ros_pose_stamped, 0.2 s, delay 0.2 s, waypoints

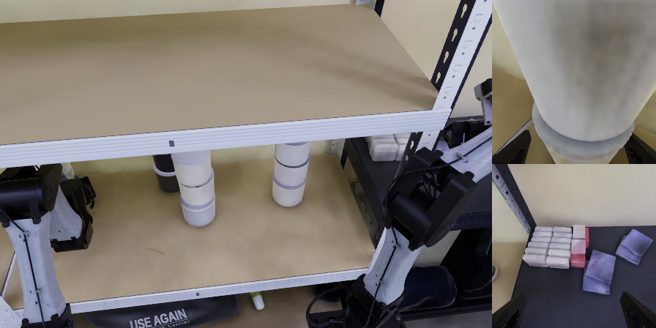R 276 -592 299, 84 0 -54, 0 -100 -1, 95. L 465 394 49, 86 48 -19, 49 -87 -2, 94. Camera -346 -19 880, 71 -9 -70, -13 -99 0
right_pose: {position: {x: 0.2758, y: -0.5922, z: 0.2985}, orientation: {x: -0.878, y: 0.003, z: -0.479, w: 0.003}}
right_gripper: {position: 0.0946}
left_pose: {position: {x: 0.4652, y: 0.3944, z: 0.0486}, orientation: {x: -0.748, y: -0.187, z: -0.614, w: 0.169}}
left_gripper: {position: 0.0941}

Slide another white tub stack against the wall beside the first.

right_pose: {position: {x: 0.2758, y: -0.5921, z: 0.2987}, orientation: {x: -0.878, y: 0.003, z: -0.479, w: 0.003}}
left_pose: {position: {x: 0.4204, y: 0.3598, z: 0.0586}, orientation: {x: -0.745, y: -0.185, z: -0.620, w: 0.163}}
left_gripper: {position: 0.0946}
